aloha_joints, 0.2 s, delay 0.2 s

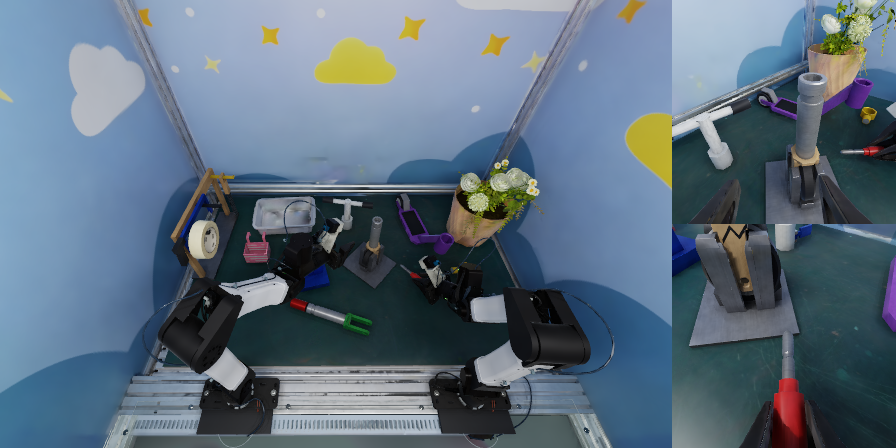R joints -3 89 20 30 -37 -26, 325 -222 48, 66 56 -50, 64 -76 0, 20. L joints -32 90 42 37 14 2, 372 26 201, 69 -70 -17, -71 -70 0, 58. Camera -142 54 870, 65 0 -76, 0 -100 0
[-0.557, 1.574, 0.741, 0.642, 0.239, 0.038, 0.62, -0.058, 1.546, 0.344, 0.521, -0.641, -0.448, 0.22]

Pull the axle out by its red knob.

[-0.681, 1.847, 0.653, 1.151, 0.078, -0.007, 0.63, -0.086, 1.702, 0.314, 0.665, -0.637, -0.476, 0.16]
